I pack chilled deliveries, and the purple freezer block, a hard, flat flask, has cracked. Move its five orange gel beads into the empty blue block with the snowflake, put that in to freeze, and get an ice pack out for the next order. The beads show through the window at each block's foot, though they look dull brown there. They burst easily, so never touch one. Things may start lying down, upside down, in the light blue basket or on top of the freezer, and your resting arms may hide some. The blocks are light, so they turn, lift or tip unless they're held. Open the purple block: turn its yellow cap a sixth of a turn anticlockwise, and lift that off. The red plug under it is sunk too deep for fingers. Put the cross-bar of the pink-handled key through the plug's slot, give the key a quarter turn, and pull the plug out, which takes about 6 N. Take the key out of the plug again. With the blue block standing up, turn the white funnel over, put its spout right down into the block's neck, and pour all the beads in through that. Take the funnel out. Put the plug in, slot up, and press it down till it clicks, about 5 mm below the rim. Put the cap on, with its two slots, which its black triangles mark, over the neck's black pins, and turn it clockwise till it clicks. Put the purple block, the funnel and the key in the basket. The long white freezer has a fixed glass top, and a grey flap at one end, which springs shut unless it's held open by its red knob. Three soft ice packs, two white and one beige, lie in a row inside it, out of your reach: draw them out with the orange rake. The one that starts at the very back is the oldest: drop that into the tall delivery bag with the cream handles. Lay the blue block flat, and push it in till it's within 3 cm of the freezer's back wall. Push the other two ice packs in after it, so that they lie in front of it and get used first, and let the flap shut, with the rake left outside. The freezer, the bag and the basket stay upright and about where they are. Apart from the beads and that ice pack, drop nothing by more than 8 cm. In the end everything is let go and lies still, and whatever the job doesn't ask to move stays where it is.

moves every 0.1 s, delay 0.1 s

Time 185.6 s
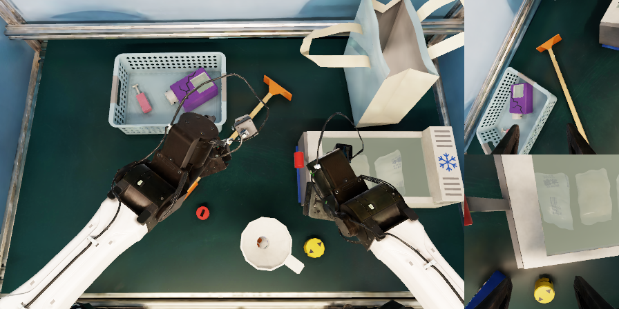C573 R554688282505597526599498485065 L496664314532565569548551429048

L495471481521497500500
L499467477523498500500
L500464477526498499500
L497469480522497499500
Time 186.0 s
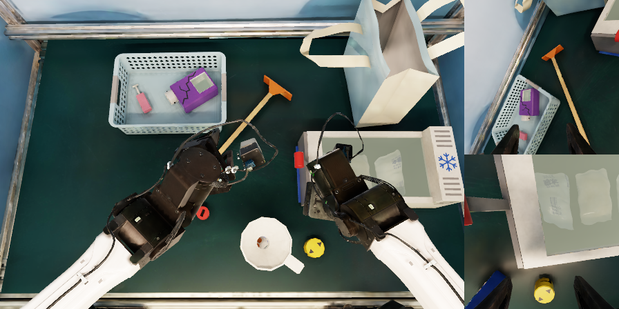C573 R554688282505597526599498485065 L498659305534554577545563437048

L500467476523498497500
L499464476524497495500
L497470478521497496500
L498471472520497495500
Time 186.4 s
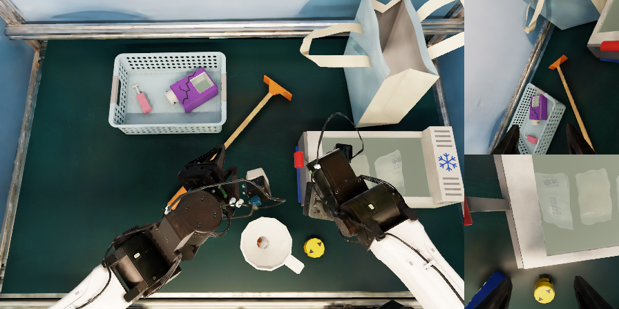C573 R554688282505597526599498485065 L501655295538540584541574446048

L497471470520496494500
L495476468518496494500
L492480466517496494500
L488483467515494493500
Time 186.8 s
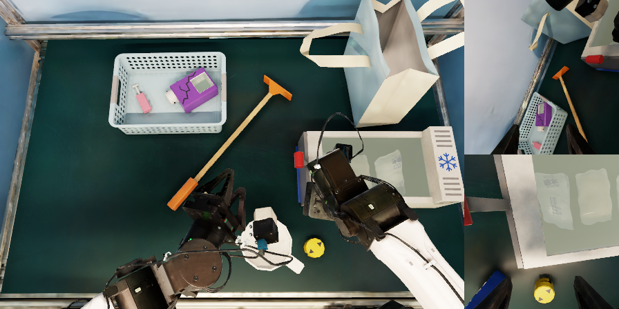C573 R554688282505597526599498485065 L504651283543527586539580455048

L487487469513494493500
L485491468512494494500
L483495468511494494500
L481497471510494495500
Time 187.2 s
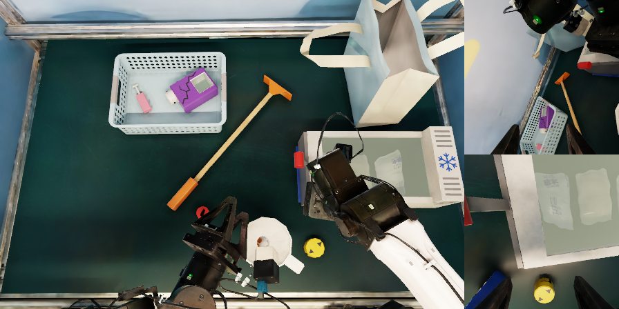C573 R554688282505597526599498485065 L505651271546517587539584463048

L480501471509494496500
L479503471509494497500
L480505474508495497500
L482510475508495500500
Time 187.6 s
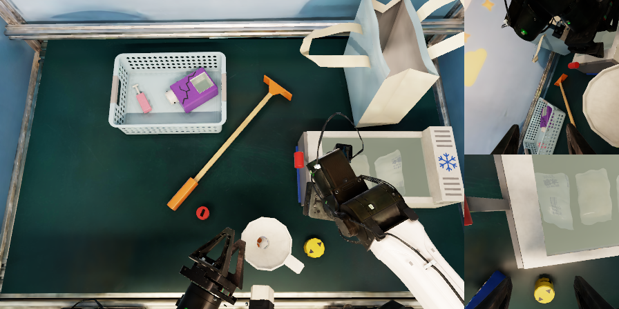C573 R554688282505597526599498485065 L504655258549511587536588468048

L484513476509496502500
L486512478508496502500
L491515480509497505500
L495514481510497507500
